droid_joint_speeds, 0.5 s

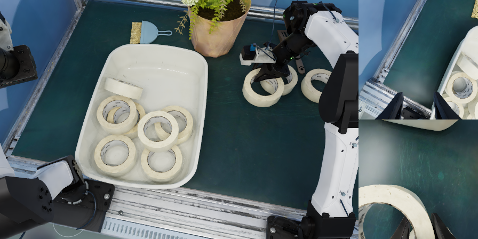R joints 12 133 116 -73 -27 -95, 429 -138 90, -8 45 -89, 96 27 5, 26. L joints 33 59 73 -75 2 3, 189 420 262, 43 23 -87, 49 -87 1, 42. Camera -117 -1 746, 47 9 -88, 19 -98 0

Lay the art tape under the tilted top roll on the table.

[0.00, -0.01, -0.04, 0.04, 0.00, 0.00, 1.00, 0.00, 0.00, 0.00, 0.00, 0.00, 0.00, 0.55]
